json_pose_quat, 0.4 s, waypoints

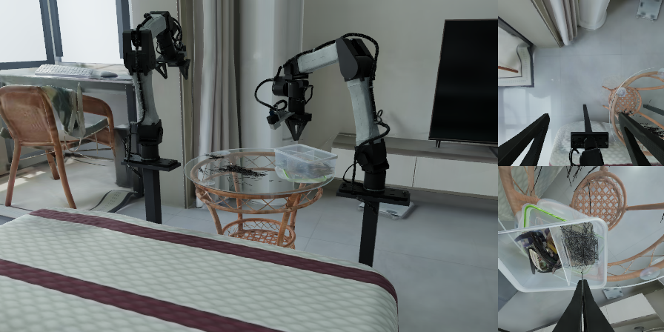R 168 -107 117, -1 -4 -100, 64 76 -3, 1. L 273 446 300, 44 -1 -90, 1 -100 1, 94. Camera -1223 -476 447, 89 35 -29, 37 -93 1
{"right": {"position": [0.168, -0.107, 0.117], "rotation": [0.001, 0.342, 0.939, -0.019], "gripper": 0.001}, "left": {"position": [0.273, 0.446, 0.300], "rotation": [0.005, 0.974, 0.007, 0.225], "gripper": 0.094}}

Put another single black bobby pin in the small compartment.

{"right": {"position": [0.172, -0.108, 0.111], "rotation": [0.004, 0.295, 0.955, -0.004], "gripper": 0.000}, "left": {"position": [0.273, 0.445, 0.300]}}
